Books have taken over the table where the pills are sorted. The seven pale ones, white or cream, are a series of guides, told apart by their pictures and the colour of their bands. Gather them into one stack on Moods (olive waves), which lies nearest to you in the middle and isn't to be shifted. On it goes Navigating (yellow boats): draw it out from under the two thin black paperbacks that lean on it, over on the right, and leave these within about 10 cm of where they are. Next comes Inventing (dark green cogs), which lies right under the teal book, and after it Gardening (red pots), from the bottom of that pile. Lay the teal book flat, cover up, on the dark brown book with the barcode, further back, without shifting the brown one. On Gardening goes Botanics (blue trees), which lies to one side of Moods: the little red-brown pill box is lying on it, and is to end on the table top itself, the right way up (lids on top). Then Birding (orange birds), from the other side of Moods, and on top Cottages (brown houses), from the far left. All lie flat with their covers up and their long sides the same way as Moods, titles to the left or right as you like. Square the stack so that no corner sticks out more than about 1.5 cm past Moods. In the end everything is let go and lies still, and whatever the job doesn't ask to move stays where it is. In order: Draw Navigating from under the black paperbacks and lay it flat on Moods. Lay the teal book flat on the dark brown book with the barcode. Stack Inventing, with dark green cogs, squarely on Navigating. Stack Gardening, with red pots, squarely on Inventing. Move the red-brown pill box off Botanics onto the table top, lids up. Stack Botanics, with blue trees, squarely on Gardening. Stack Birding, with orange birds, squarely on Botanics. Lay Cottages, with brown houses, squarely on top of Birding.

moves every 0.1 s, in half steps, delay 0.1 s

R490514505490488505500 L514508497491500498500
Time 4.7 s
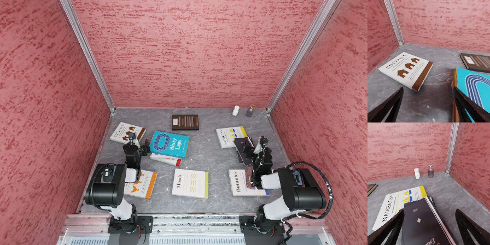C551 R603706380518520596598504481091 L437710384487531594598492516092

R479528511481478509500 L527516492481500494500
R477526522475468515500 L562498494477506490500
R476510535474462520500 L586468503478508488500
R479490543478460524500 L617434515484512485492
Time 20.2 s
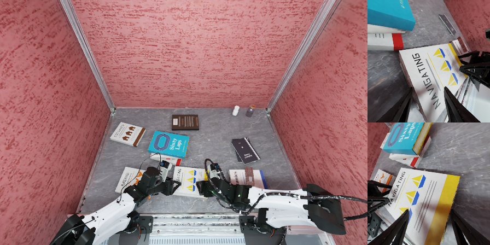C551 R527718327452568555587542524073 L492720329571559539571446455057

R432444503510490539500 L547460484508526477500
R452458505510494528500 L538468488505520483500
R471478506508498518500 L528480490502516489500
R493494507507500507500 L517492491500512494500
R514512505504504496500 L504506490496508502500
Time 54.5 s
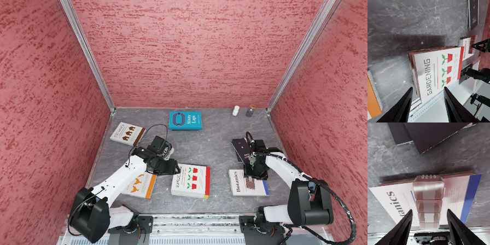C551 R591725336498600499599501487061 L491704335551586507586450486057

R499508510501500501466
R499508507500500500466
R499506507500500500482
R499506507500500500489
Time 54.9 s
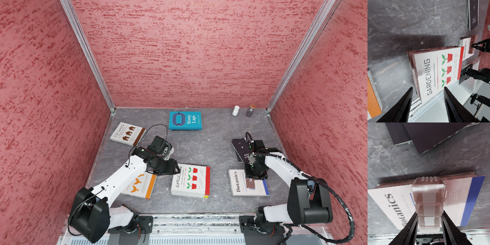C551 R591725337498600499599502487039 L491704335551586507586450486057

R499506507500500500489
R499506507500500500489
R497488503499504501490
R496470499497506500490
R475460534497506500490
R452452570501508501490
R431464602504506501490
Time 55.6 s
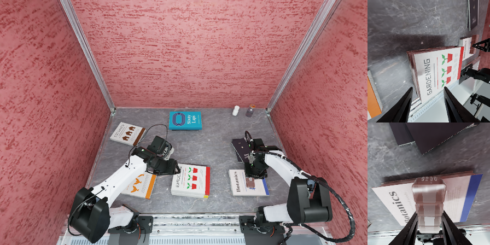C551 R589722339498600497599501487039 L491704335551586507586450486057

R423478611503508500490
R420486611501508501490
R419488615501508501490
R427500609504506501490
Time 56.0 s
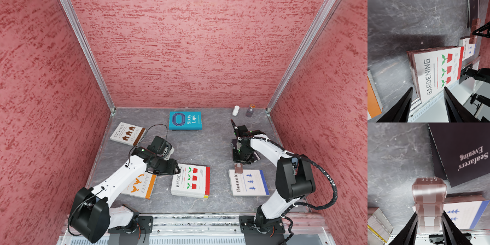C551 R575720360499600498599501488039 L491704335551586507586450486057

R432512601506504503490
R457534564506504503490
R476546541506504503490
R492546517504504501490
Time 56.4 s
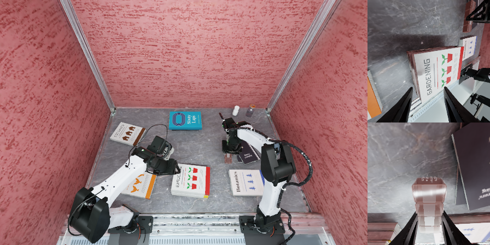C551 R567724371498600499599502488039 L491704335551586507586450486057

R496548507
R500536497499504499490
R500522497
R499508501500502500519
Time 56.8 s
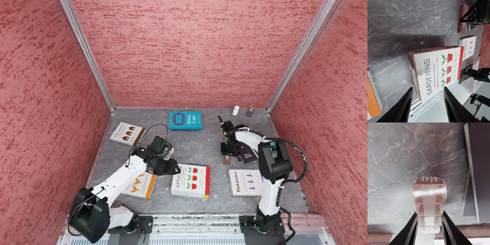C551 R566730371498600499599501488039 L491704335551586507586450486057

R499506501500502500519
R499506501500502500514
R499506501
R500506500
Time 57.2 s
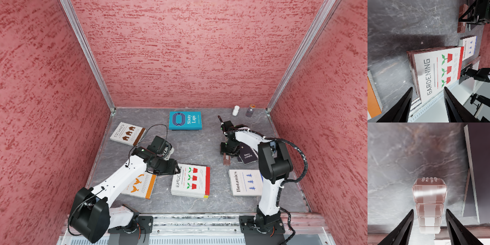C551 R566730371498600499599502488057 L491704335551586507586450486057

R500506500
R501484493496502499500
R504462484493502499500
R502442491496502499500
